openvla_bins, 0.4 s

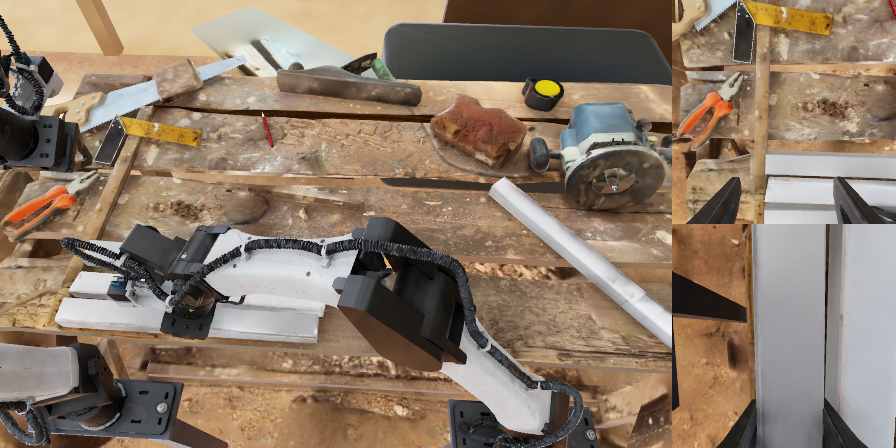R -241 153 699, -37 47 80, 7 -84 53, 40. L -399 -98 630, 3 10 99, 100 5 -3, 64. Camera 698, 0 -54 -84

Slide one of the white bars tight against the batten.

131 116 108 126 128 131 151 161 143 147 92 128 130 255
